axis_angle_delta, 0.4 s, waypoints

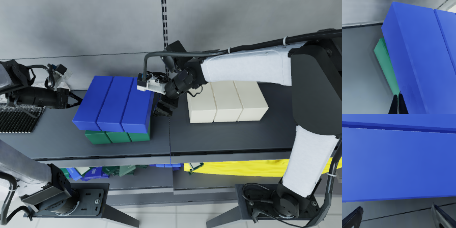R 311 60 105, 15 58 -80, 99 -9 12, 91. L 319 345 101, 44 -57 -69, -35 -82 45, 0. Camera -83 2 571, 59 1 -80, 1 -100 -1

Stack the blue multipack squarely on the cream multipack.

right position: 0.0 1.0 0.0; rotation: 0.19 0.06 0.98 0.5; gripper: 9.2
left position: 0.0 -1.0 0.0; rotation: -0.77 0.15 -0.62 0.2
